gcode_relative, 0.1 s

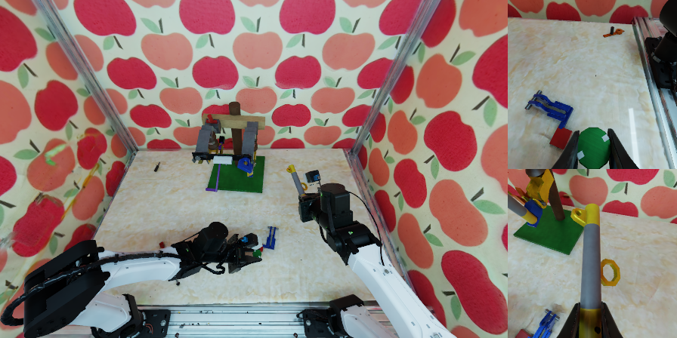R 317 -220 206, 80 22 -55, 26 -97 0, 20. L 170 -62 98, 12 -86 -49, -99 -13 -1, 28. Camera -59 -56 798, 65 0 -76, 0 -100 0

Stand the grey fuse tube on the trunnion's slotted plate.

T1 G91 G1 X-0.4 Y0.4 Z-0.1 A0.0 B0.0 C0.0 S0.0
T2 G91 G1 X-2.7 Y-1.4 Z-3.8 A-0.2 B0.0 C-0.7 S0.0
